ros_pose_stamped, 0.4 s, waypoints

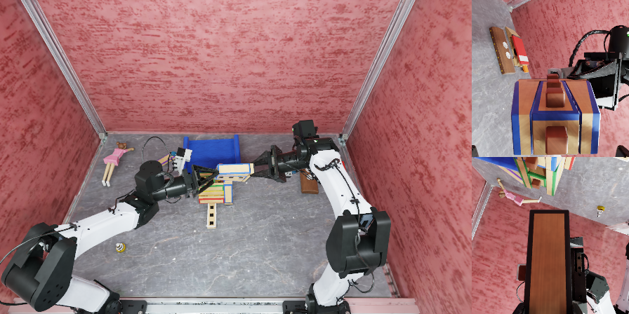R 348 -118 256, 10 87 -48, -95 -6 -32, 31. L 327 10 242, 37 -92 -12, -29 -23 93, 95. Camera -126 -62 893, 64 0 -77, 0 -100 0
right_pose: {position: {x: 0.3485, y: -0.1183, z: 0.2562}, orientation: {x: -0.680, y: 0.527, z: 0.263, w: 0.436}}
right_gripper: {position: 0.0308}
left_pose: {position: {x: 0.3270, y: 0.0100, z: 0.2417}, orientation: {x: 0.747, y: 0.005, z: 0.242, w: 0.619}}
left_gripper: {position: 0.0952}

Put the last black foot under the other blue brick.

right_pose: {position: {x: 0.3496, y: -0.1202, z: 0.2526}, orientation: {x: -0.685, y: 0.533, z: 0.250, w: 0.430}}
right_gripper: {position: 0.0000}
left_pose: {position: {x: 0.3358, y: 0.0010, z: 0.2430}, orientation: {x: 0.745, y: 0.007, z: 0.249, w: 0.619}}
left_gripper: {position: 0.0956}
